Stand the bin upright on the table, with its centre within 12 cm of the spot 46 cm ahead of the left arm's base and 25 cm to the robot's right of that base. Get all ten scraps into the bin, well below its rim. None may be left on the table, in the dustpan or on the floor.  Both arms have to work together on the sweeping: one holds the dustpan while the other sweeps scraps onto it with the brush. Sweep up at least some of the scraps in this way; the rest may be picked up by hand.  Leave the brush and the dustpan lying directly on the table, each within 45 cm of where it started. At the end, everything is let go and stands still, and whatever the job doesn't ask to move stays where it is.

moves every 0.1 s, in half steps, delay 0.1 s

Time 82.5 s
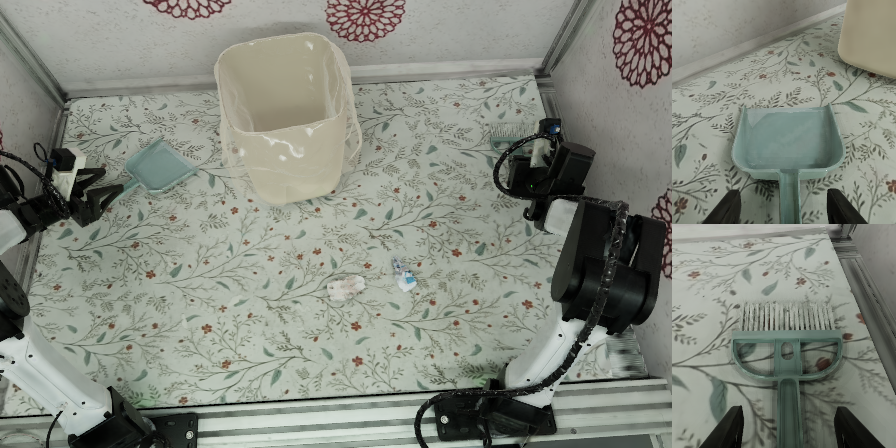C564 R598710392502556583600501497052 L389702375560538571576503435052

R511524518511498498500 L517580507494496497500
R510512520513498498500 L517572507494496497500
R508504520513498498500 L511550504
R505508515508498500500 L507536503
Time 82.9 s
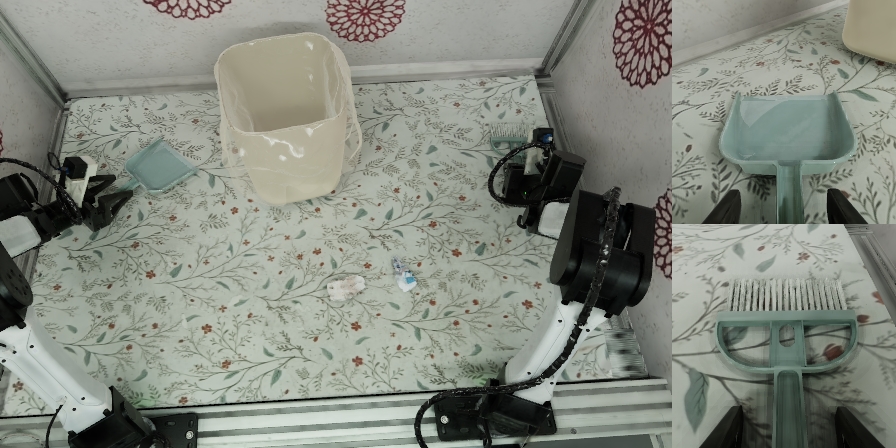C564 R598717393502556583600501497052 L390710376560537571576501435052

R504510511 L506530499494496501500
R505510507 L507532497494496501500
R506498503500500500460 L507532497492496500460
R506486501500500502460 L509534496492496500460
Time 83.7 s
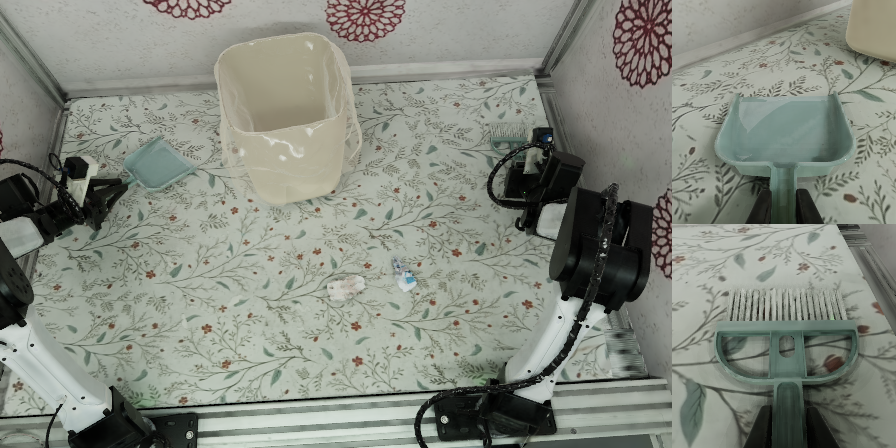C564 R598717395502553585600500497018 L390710377559536572576503435016

R506498501 L509532496490498498485
R506498501 L509532496490498498490
R506498501 L507532495490498498490
R506498501 L507534495490498498490
R506498501 L509532496490498498490
R506498501 L509532496490498498490
R504498501 L509534496490498498490
L509532496490498498490
L509532496490498498490
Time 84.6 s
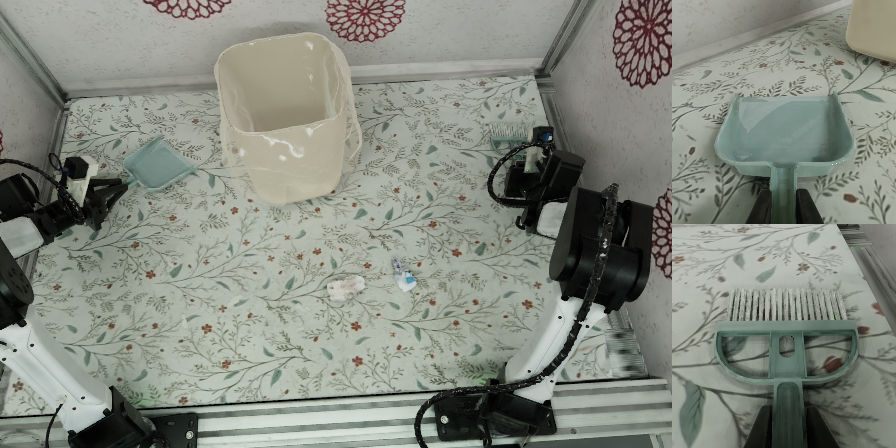C564 R598717395502553584600501497018 L390710377559536572576503435016

L507534495490498498490
L507534495490498498490
L509532496490498498490
L509532496490498498490
L509532496490498498490
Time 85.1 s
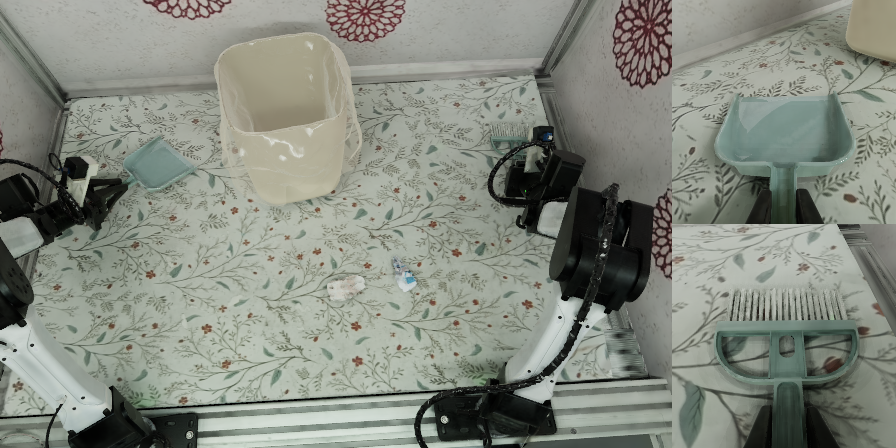C564 R599717395502554584600501498018 L390710377559536572576503435016

L509532496490498498490
L507534495490498498490
L507532495490498498490
L507532495490498498490
L507532495490498498490
L507532495490498498490
L507532495490498498490
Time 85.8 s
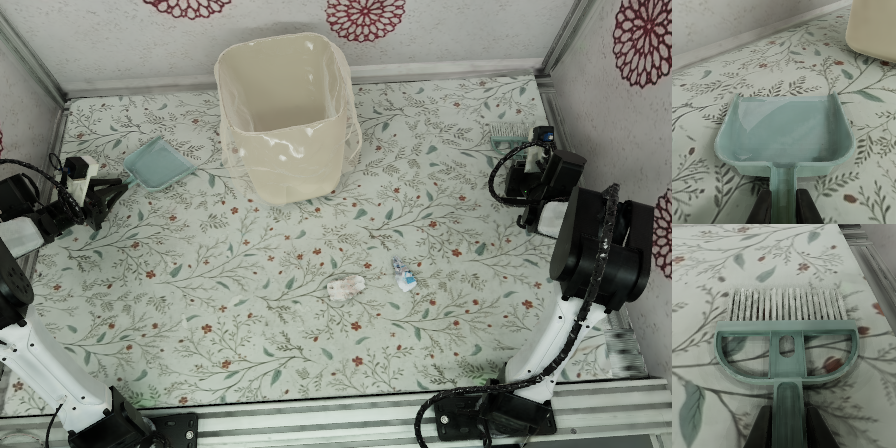C564 R599717395501554584600501498018 L390710377560536572576503435016

L507530495490496500490
L505530493490496500490
L503530493490496500490
L502530492490496500490
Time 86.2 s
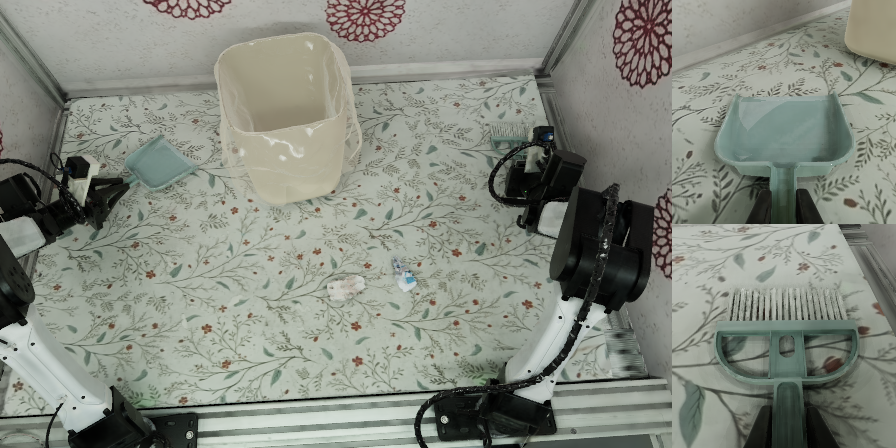C564 R599717395501554584600501498018 L391710377560536572576503435016

L502530492490496500490
R498474500 L495506483490496500490
R498448500 L489480473490496500490
R466430496491488492490 L504460450485500503490
R439416498489478486490 L524440427483504505490
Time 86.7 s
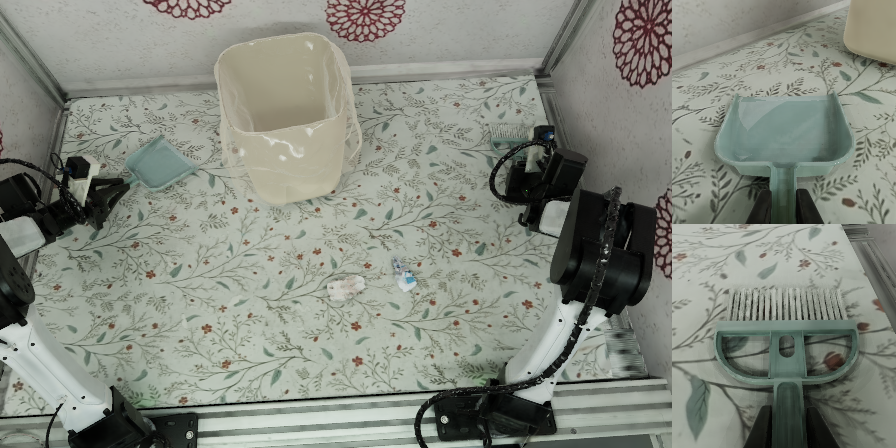C564 R598715393501557582600502498018 L391710376560537571576502435016

R398424492481460474490 L566440411484514507490
R360442485474446464490 L598444405490524508490
R347464458467436459490 L619456401494532509490
R356476435462432456490 L636464396497538507490
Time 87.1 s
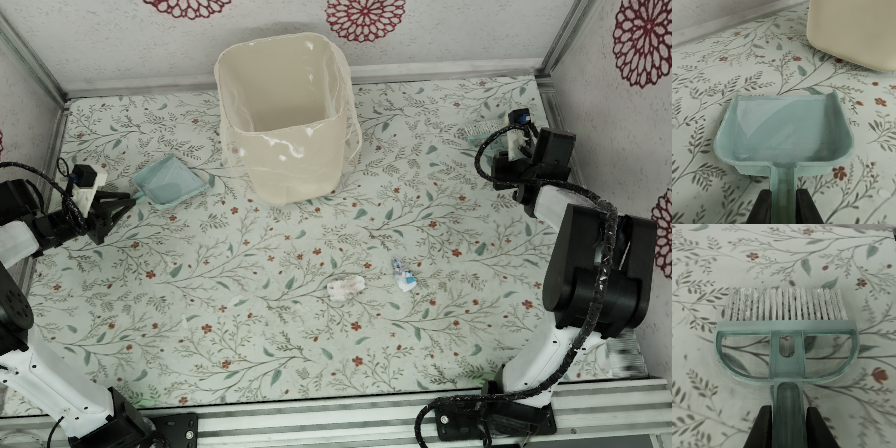C564 R582706391490567574598494519018 L401705363564545562571496430016

R375472411464430454490 L631468391498540508490
R387464399466428455490 L626466388501542506490
R396458384468426455490 L620466387503544505490
R401458379470424457490 L619470380506544503490
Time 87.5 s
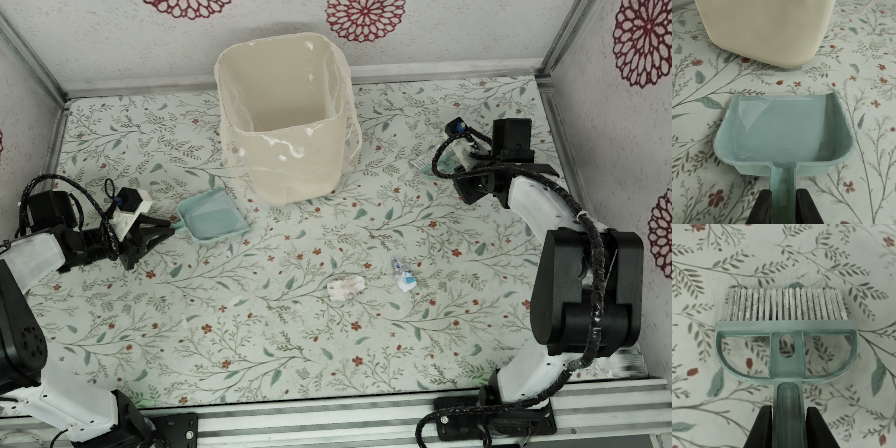C564 R559702377480583553582484556018 L424703346575550544554493416016

R412456367470422457490 L613472377506546499490
R421456360467420459490 L610472375509546496490
R437452353468420457490 L595470390509544494490
R450448348468420457490 L587470399510540490490
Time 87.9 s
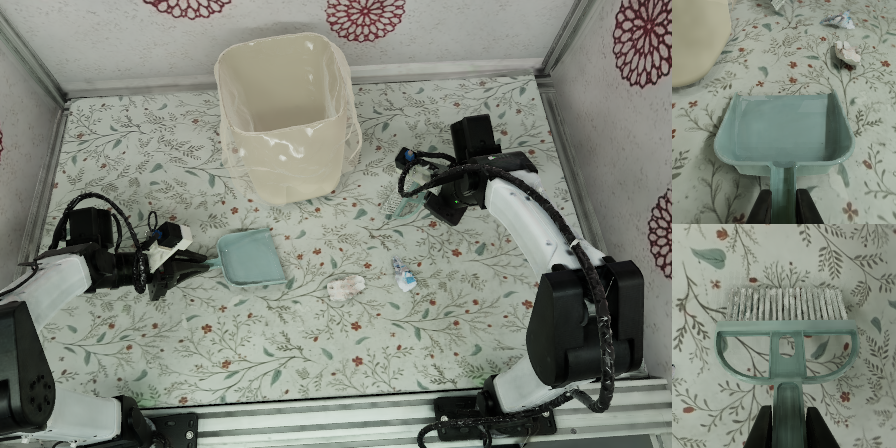C564 R543695358479593530549484585018 L442702327582552524532493405016

R466448349468422457490 L573480437512532492490
R476444353468424457490 L566492464512526492490
R491472376473434462490 L550500495514516492490
R502498396476446465490 L536506515514508492490
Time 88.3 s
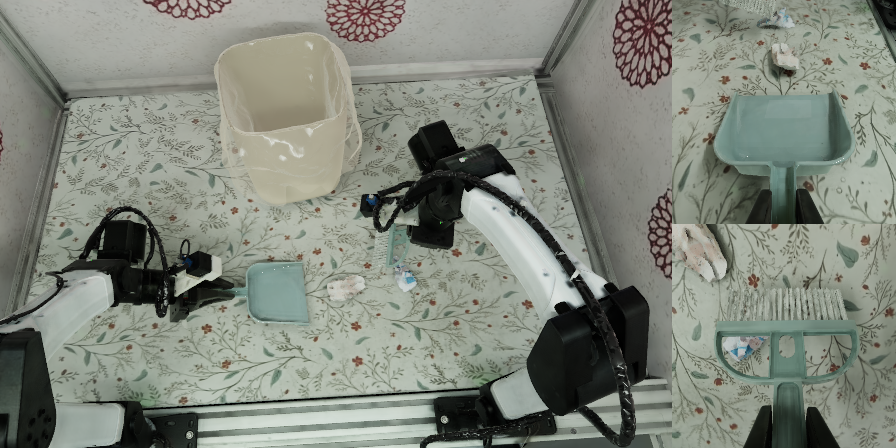C564 R534686337488599510509492599018 L455703316585552509513496401016

R513526433485466475490 L521514518510502492490
R513542464490480480490 L511518516508498491490
R512536482494488487490 L504510509505498493490
R505520495500492492490 L501502504503496494490
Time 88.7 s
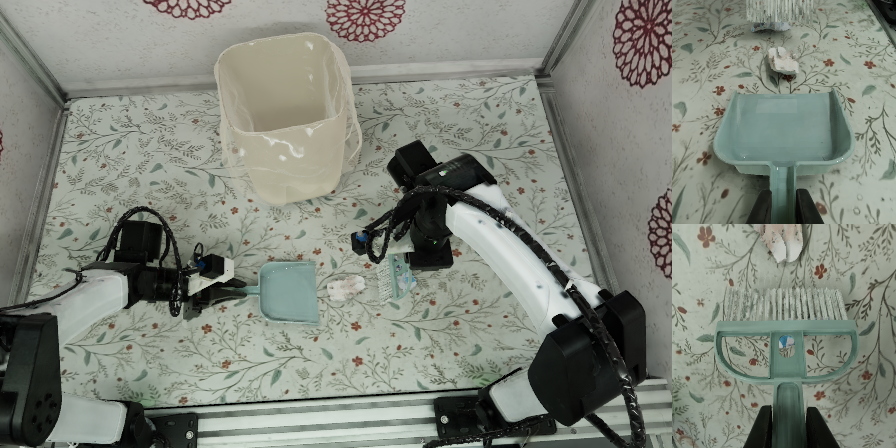C564 R534688326497600500492500600018 L458706318587549508510500400016

R502512502503494494490
R502510502503494494490 L498496500
R502510500501494494490 L496496499
R502508498501494494490 L496496497
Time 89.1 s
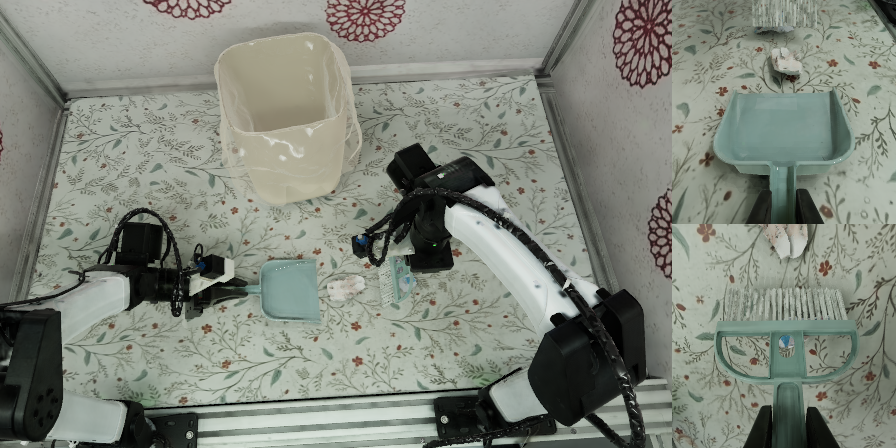C564 R534689326498600500492500600018 L458707319587548510510501401016

R500508498501494494490 L498496498
R500508498501494494490 L501494496
R500508498501494494490 L499494496
R502508498501496494490 L498494498
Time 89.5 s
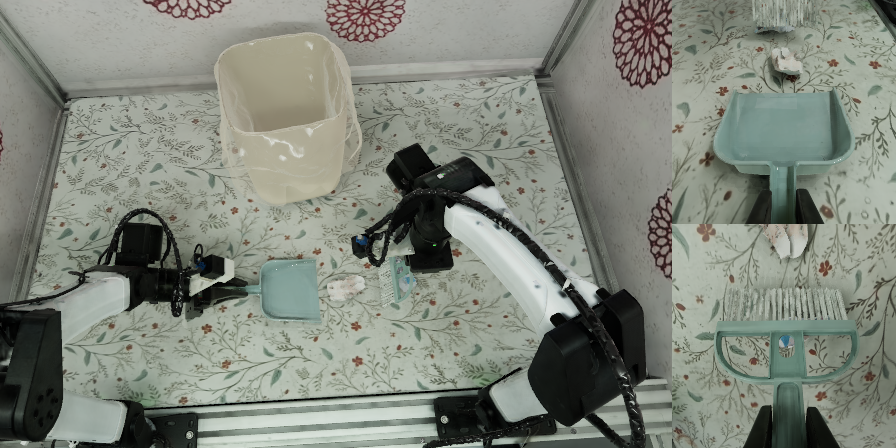C564 R534689326498600500491500600018 L458707319587548510511501401016

R502508498501496494490 L498494498
R502508498 L499494496
R502508500 L499494496
R500508500 L498494498
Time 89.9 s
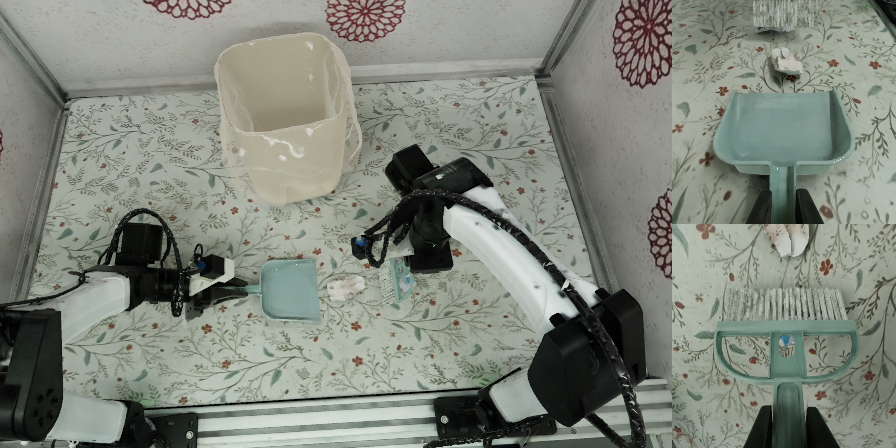C564 R534689326499600500491500600018 L458707319587548510511501401016

R500508500 L499494496
R500508498 L499494496
R500508498 L499494496
R502506498 L499494496
R502506498 L499494496
R502506500 L501494496
R502506500 L501494496
R502506500 L500494498
R502506500 L500494500
R502506498 L500494500
R500506498 L500494500
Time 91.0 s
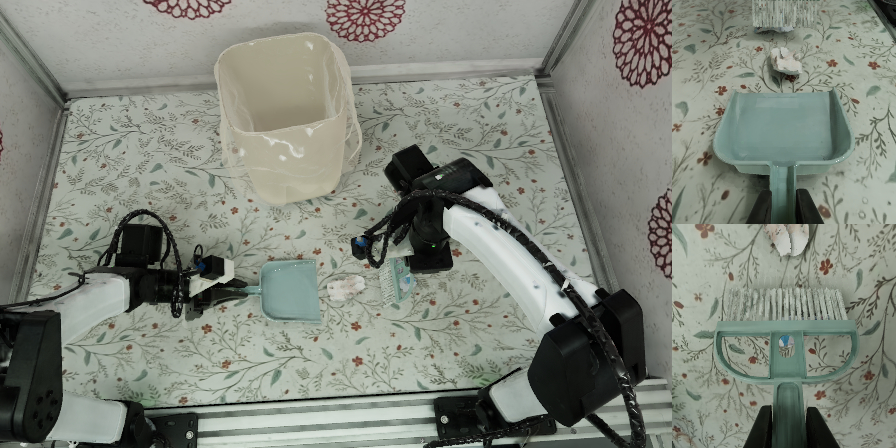C564 R534690326499600501490499600018 L458707319587548510511500401016

R500506498 L500494500
R500504500 L500494500
R500504500 L500494500
R500504500 L500494500
R500504500 L500496502
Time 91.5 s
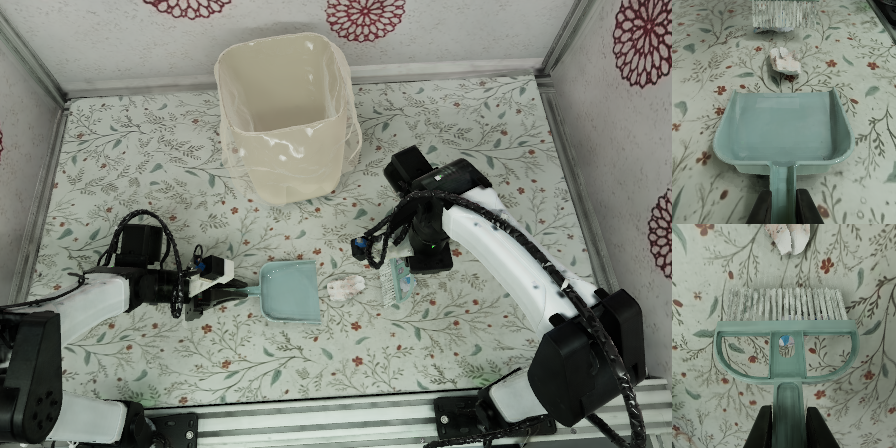C564 R535690326500600501490499599018 L458707318587548510511500401016

R500504500 L500496502
R500504500
R500504500
R500504498 L498504502500502508490
R500504498 L494510501501500518490
R492518498 L494510501501500518490
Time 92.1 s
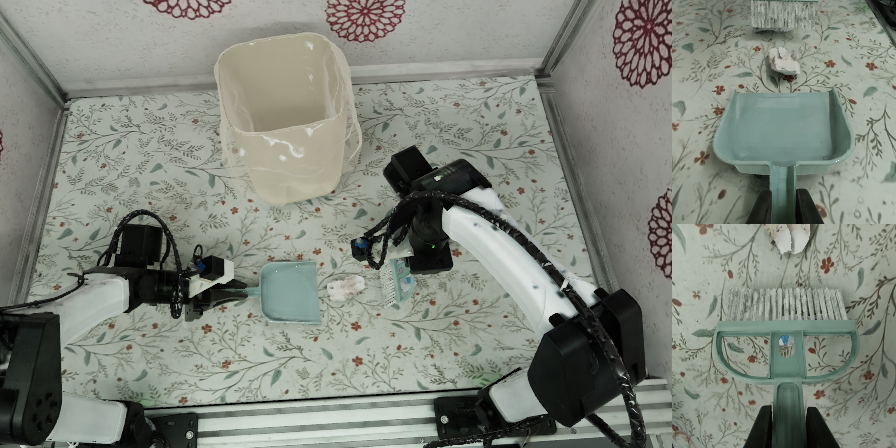C564 R535690326500600501489499599018 L458707318587548509511499401016

R484532499 L493512505501500516490
R466534497 L495514505500500512490
R451530499 L495516505500500512490
R435516500 L495516505500500512490
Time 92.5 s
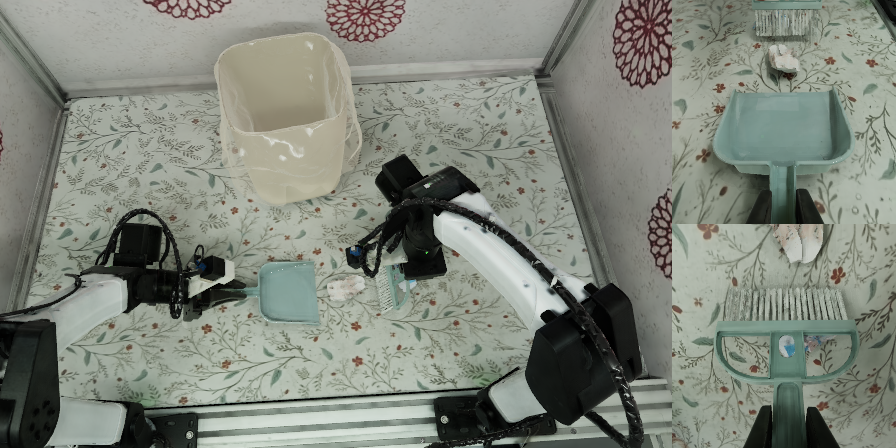C564 R532694325501600500486500599018 L458706318586551510511500401016

R427508498502508502490 L495516505500500512490
R420500501501510504490 L495514505500500512490
R416498500499510504490 L495514505500500510490
R420496501499510504490 L495514505500500510490
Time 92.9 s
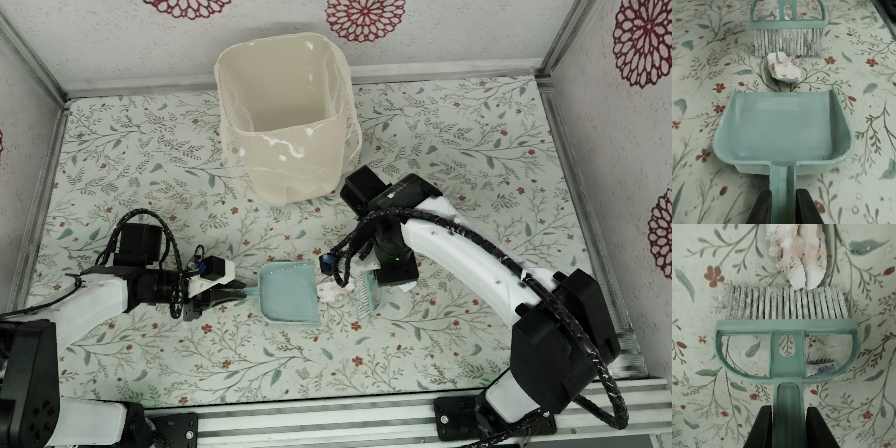C564 R521696324502600501484500599018 L458706318586551510511500401016

R427496498499510504490 L495514505500500510490
R432494495499512504490 L495514505500500510490
R434492493497512504490 L495514505500500510490
R436490494497510504490 L495514505498500510490
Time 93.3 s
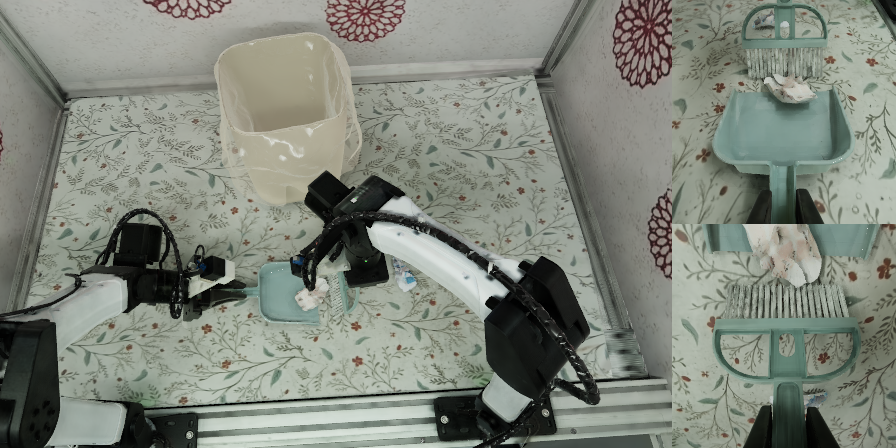C564 R509696323501600502484499599018 L458706318586551510511500401016

R440490495497510504490 L495514505498500510490
R451490492495510503490 L495514505498498510490
R455488491496510501490 L495516505498498510490
R471490492496510501490 L495514505498498508490
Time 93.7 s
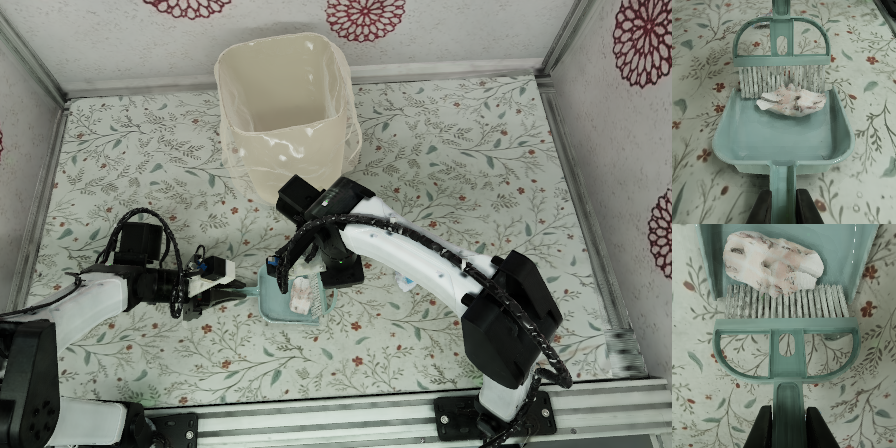C564 R500695323501600502485498599018 L458706318585552509510501401016

R483494495496508501490 L495514505498498508490
R513482498495508503490 L495514505498498508490
R534468503495508503490 L495514503498498508490
R552446504495506503490 L495514505498498508490
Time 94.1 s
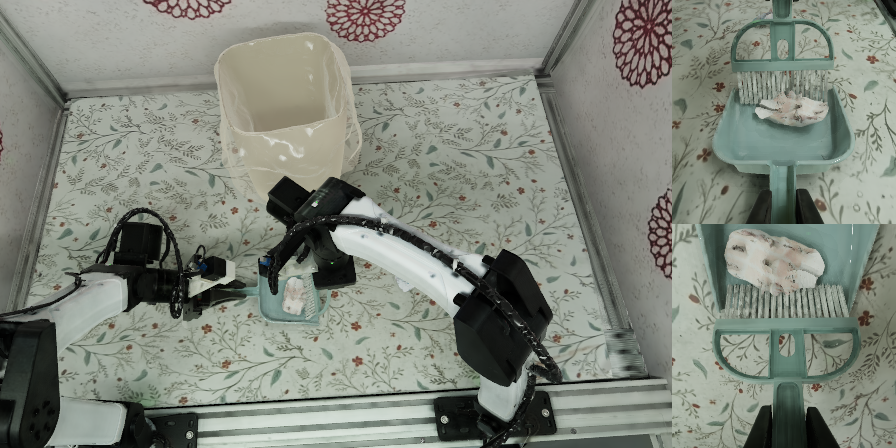C564 R499695322501600502486499599018 L458706318585552509510501401016

R566424505497504504490 L495514505498498508490
R578426519499494504490 L489496502499498494490
R583438534499484504490 L484476501500498480490
R603458557499472504490 L486458499503500466490
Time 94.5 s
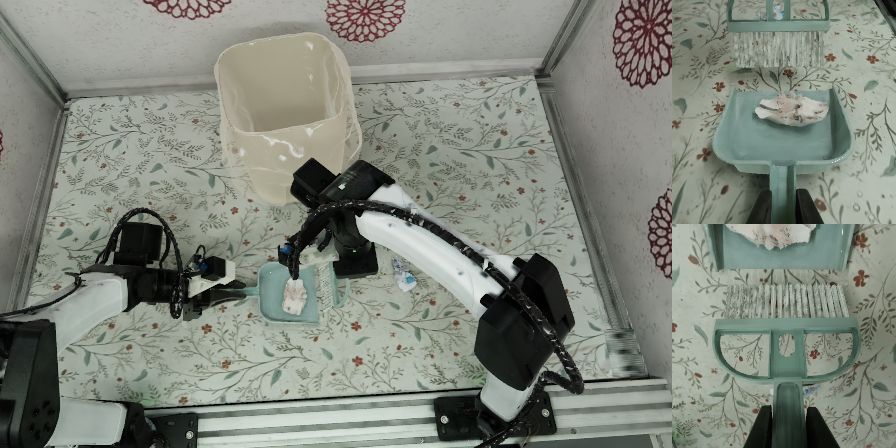C564 R508688325502600501487499599018 L457706318585552510511501401016

R619470570500464502490 L493440497506502450490
R634474567500456502490 L514446490506502456490
R640474558502448502490 L529460487506500469490
R635476540502446502490 L541472486504496478490
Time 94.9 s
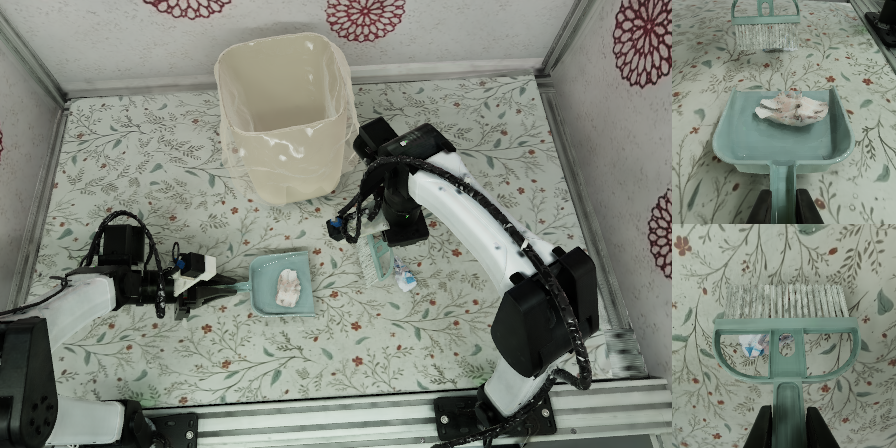C564 R528686338502600500476500597018 L455702318591540513515499401016

R628480525500448502490 L548466493507492483490
R598504511500456500490 L555466500509486487490
R573528502498462500490 L558470507508480491490
R539538497500474502490 L571474510507472495490
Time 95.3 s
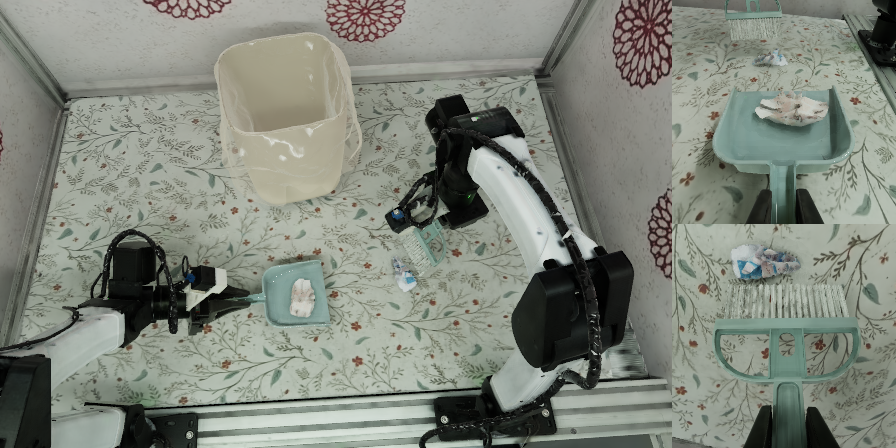C564 R548686343501600499458501591018 L463701312592536515517497402016

R518534503504482503490 L581472516509464498490
R506514509507492503490 L584468518509456498490
R504498509509496504490 L580462528511450498490
R502488509507500503490 L577460533511446496490
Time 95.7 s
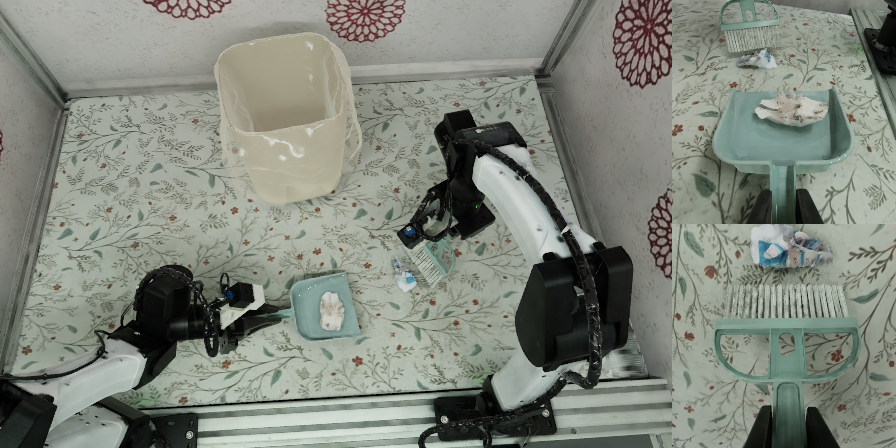C564 R551693342502600497449503586018 L477702306589541520524495403016

R506488503506502503490 L575462535511446496490
R506486501 L565466541508450502490
R506486499 L559466552505454505490
R506486499 L544464557502464509490
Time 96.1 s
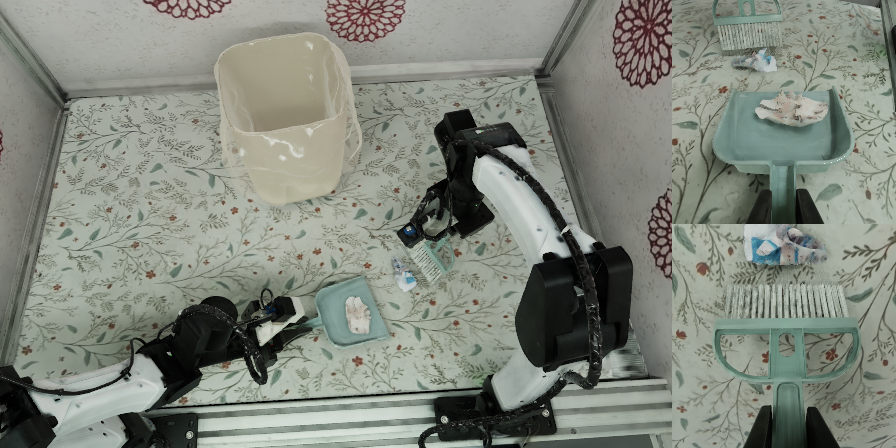C564 R551693343501600499448502585018 L489703302582547532538497407016

R506486499 L529474552499474516490
R506486499 L513498539497482516490
R506486499 L509516526498488512490
R506486499 L505530517499492506490
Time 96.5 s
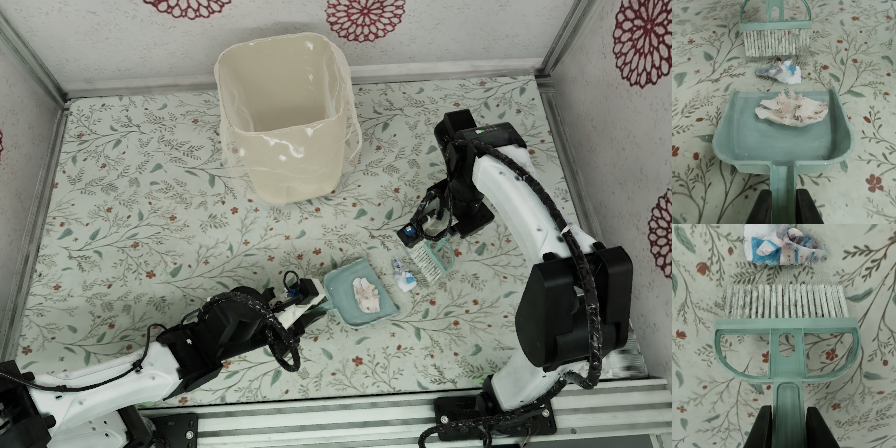C564 R551693343501600499448502585018 L493701308574555540548499412016

R504488499 L509524516502494500490
R500492498 L510508514505496495490
R498496498 L508504510505496497490
L505500507505496497490
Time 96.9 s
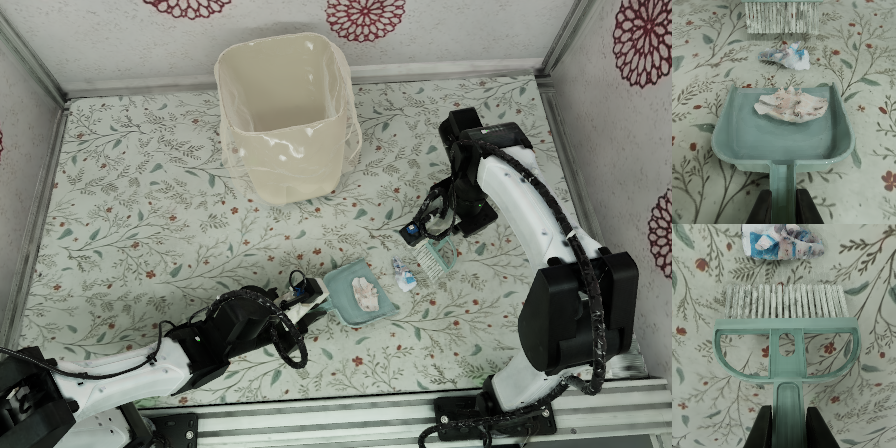C564 R552692343501600501449500586018 L493705309571557540549500413016

L505500507
L505498507
L503500507
L505498507
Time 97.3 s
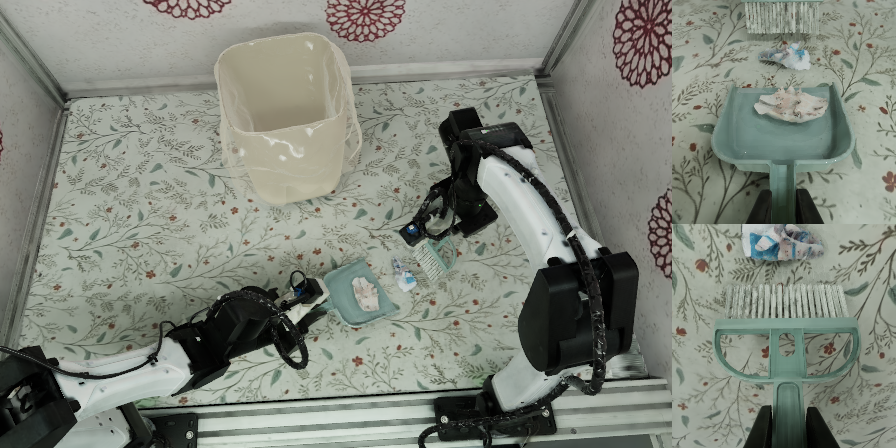C564 R551692343501600501449500586018 L493705309571557541550500413016

L505498507
L505498507
L505498507
L505498507
L503498505
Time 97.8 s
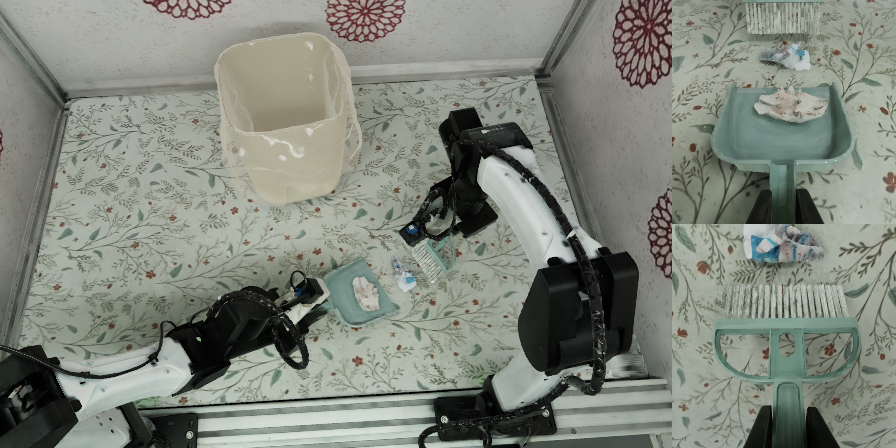C564 R551692343500600500449500586018 L494705310571557541550500413016

L501498504
L501496504
L501496504
L502496502
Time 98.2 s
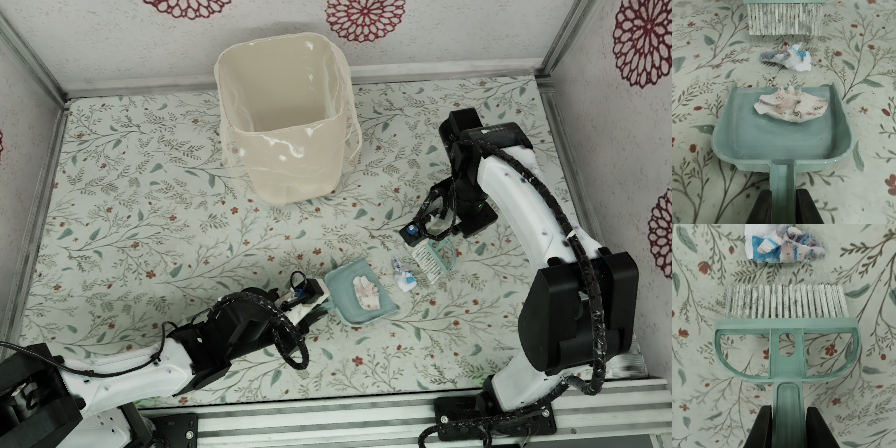C564 R551692343500600500449500586018 L494706310571556542550500414016

L502496502
L501496504
L501496504
L501496504
L502496502
L502496502
L502496502
L502496502
L502496502
R494514497 L504508501498500502490
R489528492 L505520497495500507490
R469528480 L505518497495500507490
R452524472 L503516496497500507490
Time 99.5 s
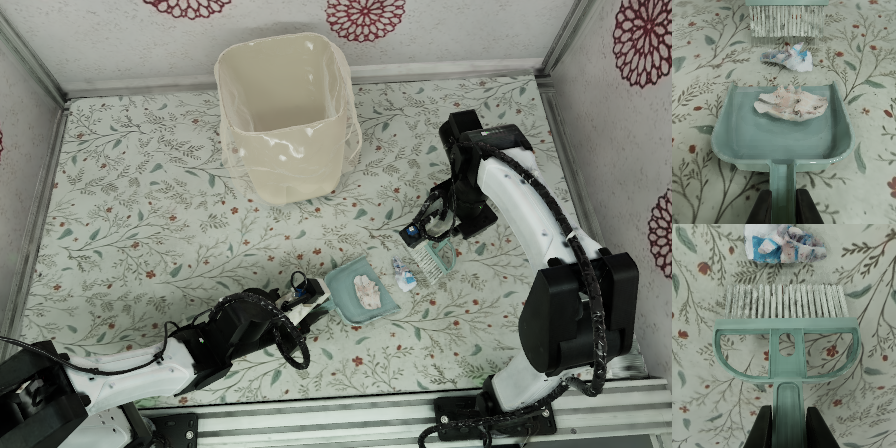C564 R551693342500600500450500586018 L494706310571556542551500414016

R433514469 L499514496497500507490
R429510466 L499512496497502507490
R435510465 L499512496497502506490
R441510466 L499512496495502505490
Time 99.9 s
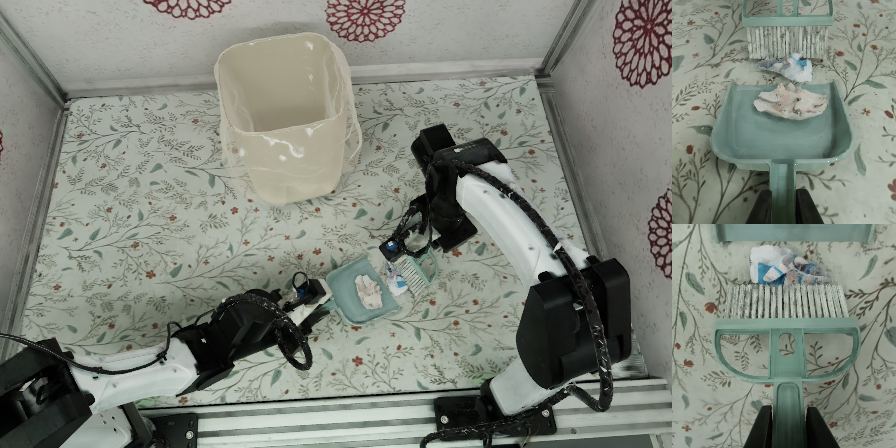C564 R542694337500600500447500585018 L495707310571556542551500414016

R447508469 L498512498497502506490
R449508470 L496512497497502507490
R455506471 L497512495497502507490
R461506472 L497512495497502507490
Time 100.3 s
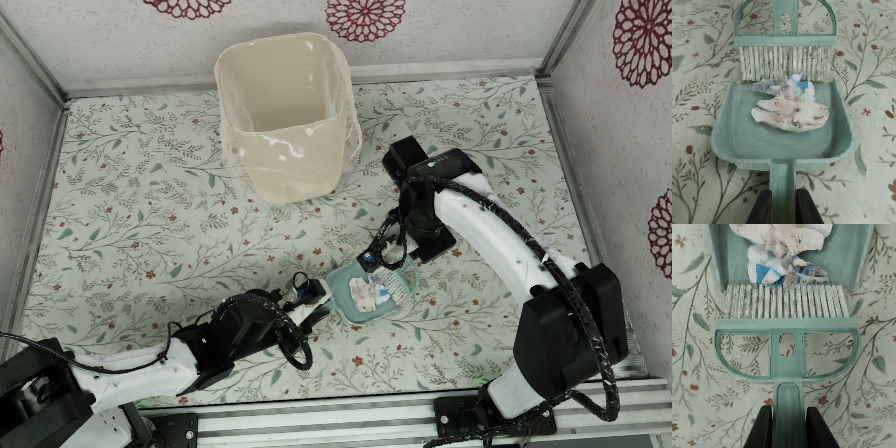C564 R533694332500600501448499585018 L495707310571556542551500414016

R475506481 L497512495497502507490
R488508488 L496510497497502506490
R512496500 L496512497497502506490
R529482510 L496510497497502506490
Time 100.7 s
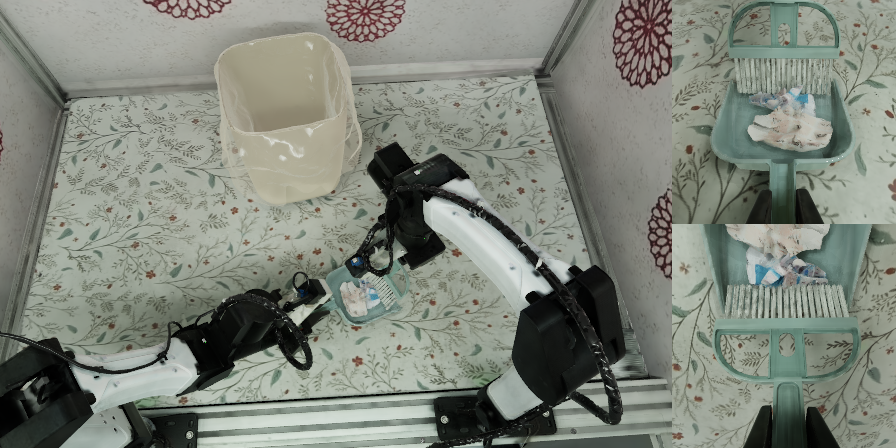C564 R530693330500600501449499586018 L495707310571556542551500414016

R541460518 L499510496497502506490
R546442525 L499512496497502507490
R535444517500494500490 L495500493500502498490
R526458503496492499490 L491488492506502491490
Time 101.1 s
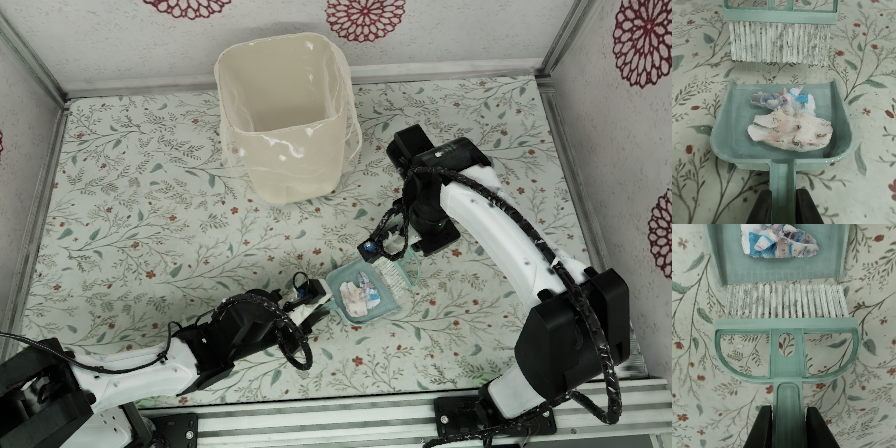C564 R536687335499600503452497588018 L495707310571556542551500414016

R514482492493492497490 L487476491512502482490
R506494491494492497490 L491462492516502472490
R502504492494494499490 L499450496518502469490
R501506496496494499490 L506438501521504465490
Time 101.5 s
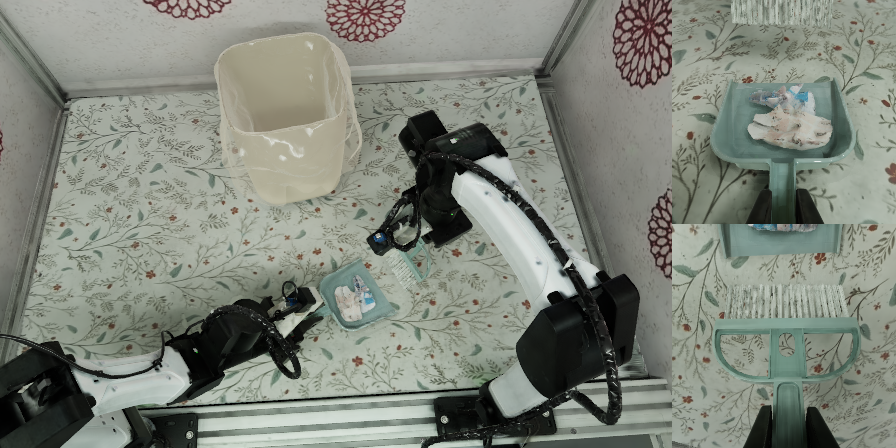C564 R538682335500600502451498587018 L491709307573553544551500414016

R498506498 L513432507521504465490
R498506500 L515430507521504467490
R498506500 L517440509517502475490
R498506500 L515450509512502480490
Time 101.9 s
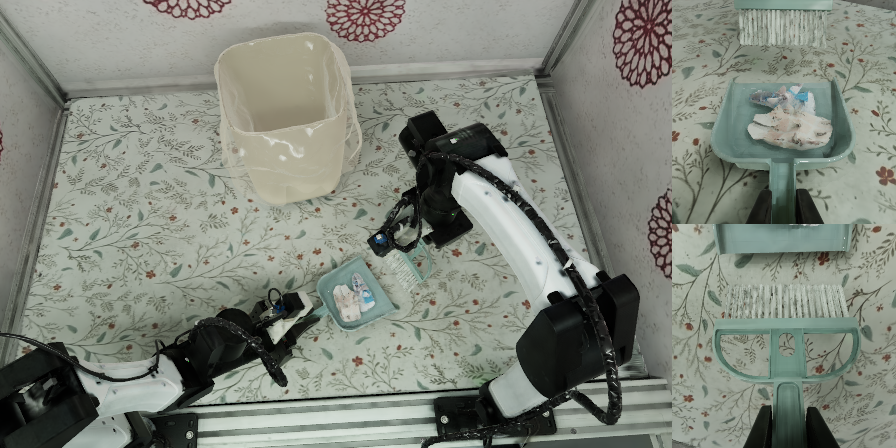C564 R538682335500600501450499587018 L491705307578543546551500414016

R498506500 L513460507509502485490
R498506500 L511466506509502487490
R500506500 L509468506508502489490
R500506500 L509468506508502489490
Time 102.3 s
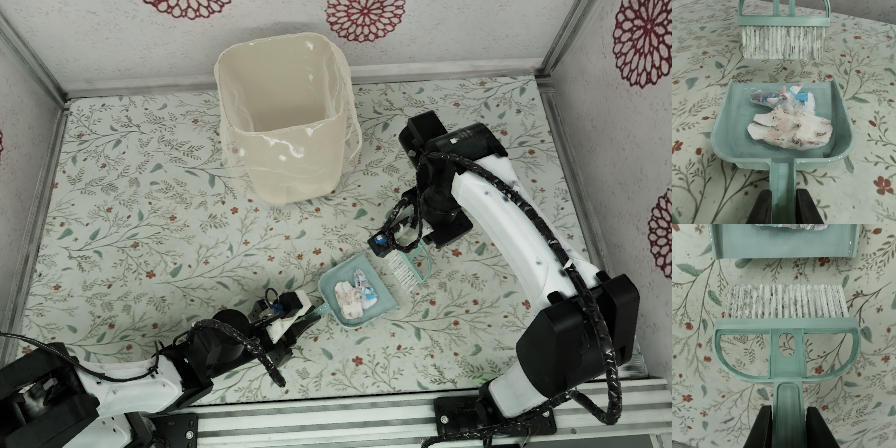C564 R538682335500600501449499586018 L491703307579540547551500414016

R500506500 L509472504508502489490
R500506500 L509472504508502489490
R500506500 L509472506508502489490
R500506500 L509472506506502491490
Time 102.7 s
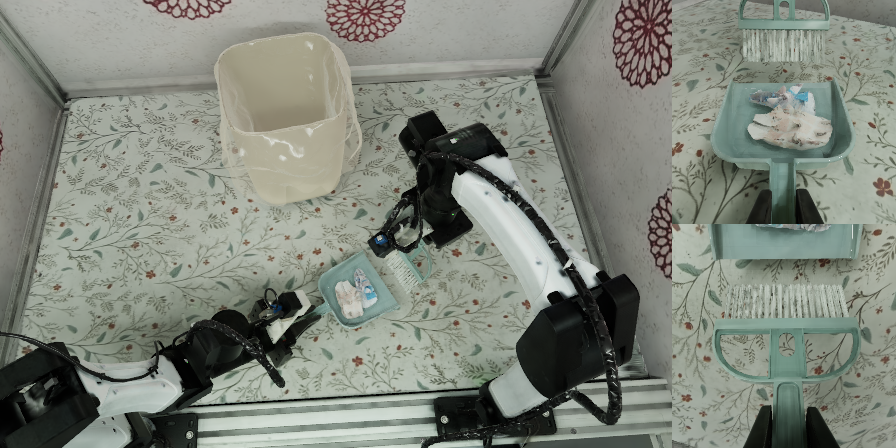C564 R538682335500600501449499586018 L491703307579539547551500414016

R500504500 L509474504506502491490
R500504500 L509474504506502491490
R500504500 L509474504506502491490
R500504500 L509474504508502491490
R500504500 L509474504508504491490
R500504500 L507476503505502493490
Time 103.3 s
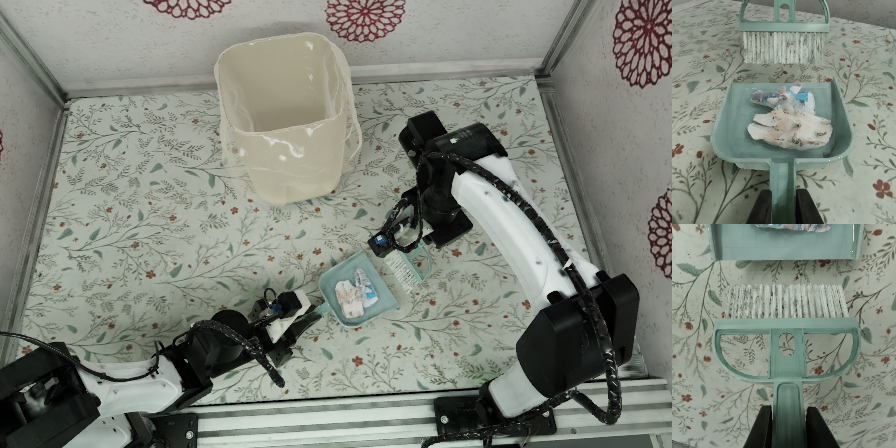C564 R538682335500600501449499586018 L491703307579538547551500414016

L507478503505502493490
L507478503505502493490
L507478503505502495490
L507480503505502495490
L507478503505502493490
L507478503505502493490
L507478503505502495490
L507478503505502493490
L507478503505502493490
R497516514500516510490 L513460498505502493490
R495532527500530520490 L519440496507500493490
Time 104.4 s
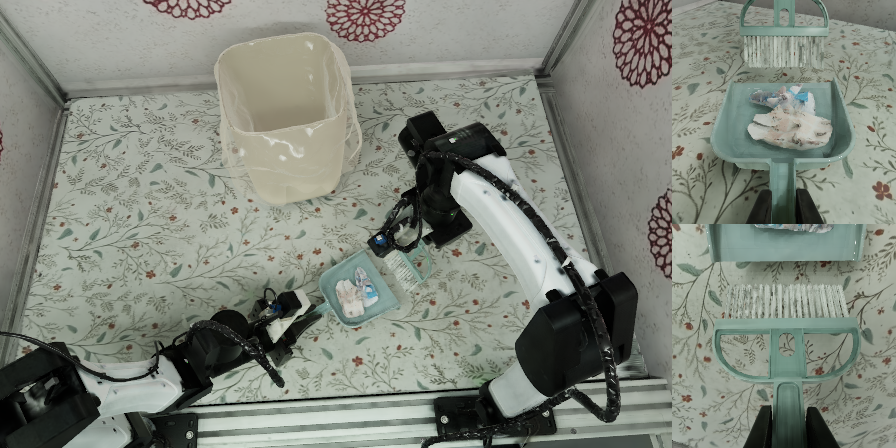C564 R538683335500600500449499586018 L491702307580538547551500414016

R494556554502554541490 L516398493508498491490
R490570575505572558490 L513366494508494491490
R490570592508584573490 L483356513507486495490
R490560606513588582490 L452374527502482502490
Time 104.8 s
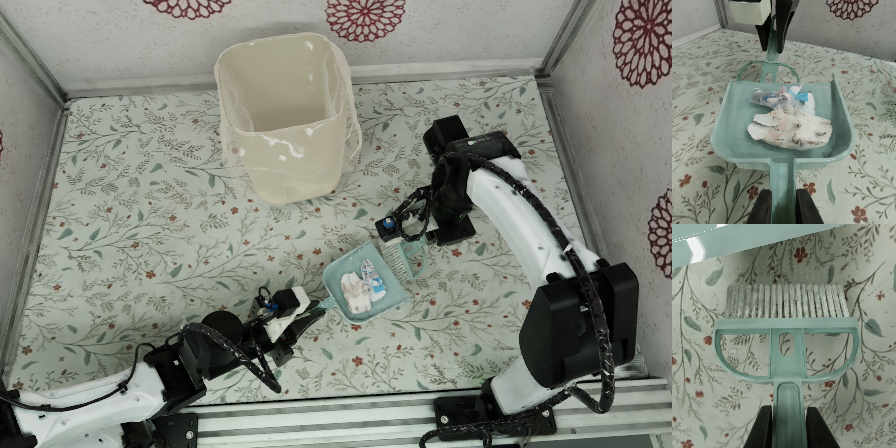C564 R541693339483599499475496597018 L494686306582529549551501414016

R498542607515588589490 L421410538496480509490
R506526607516584595490 L403430547493478513490
R512514594517574591490 L397438535493482513490
R515508582520562585490 L398434523495486513490
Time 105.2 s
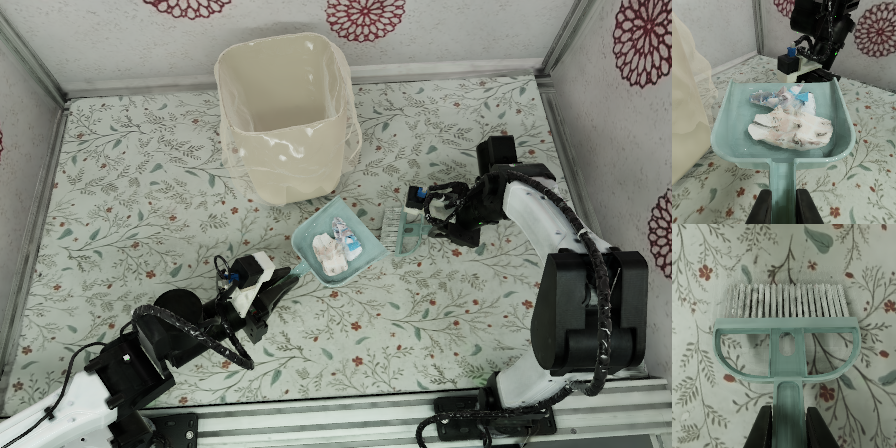C564 R546705349451586515525497597018 L482667314574527561563501423016

R502518564520540563490 L395430506496488509490
R492530551520522543490 L393430496496488509490
R485528544519508526490 L394434481497486507490
R487524534517502516490 L396438470497486507490
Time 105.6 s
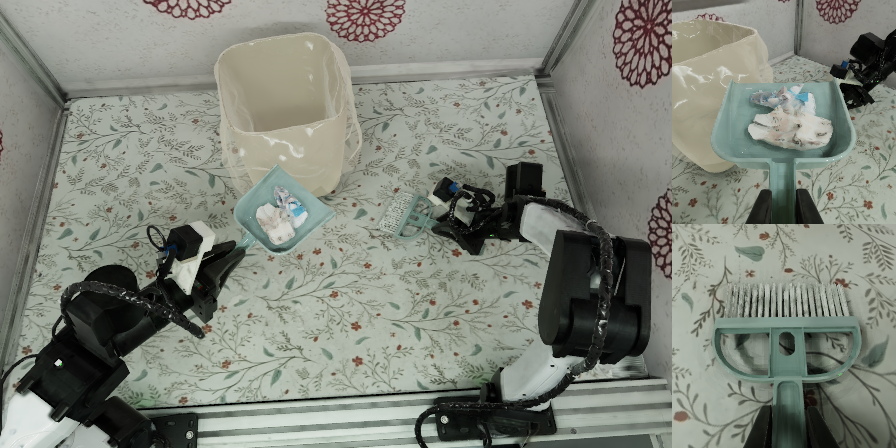C564 R549713355435569531547504588018 L462656319564529571574501433016

R493522525513502509490 L406438461495484507490
R495526515507502503490 L413436457493484507490
R496520509 L441422480489484506490
R499514506 L464418507483482505490
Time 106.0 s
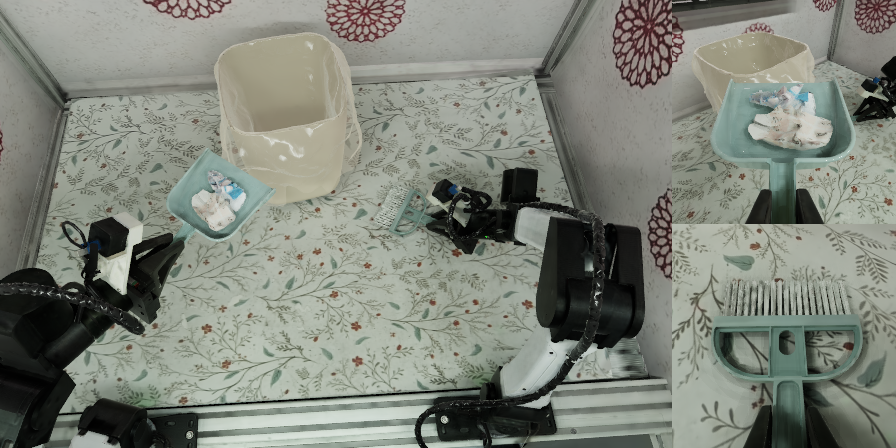C564 R547716358431564535546501589018 L444644316551530581584501446016

R502512502500506500535 L506428552480486506490
R504510503498506498535 L528446587480484508490
R502510502500504498526 L543462602482484509490
R502504509 L543462606486480508490
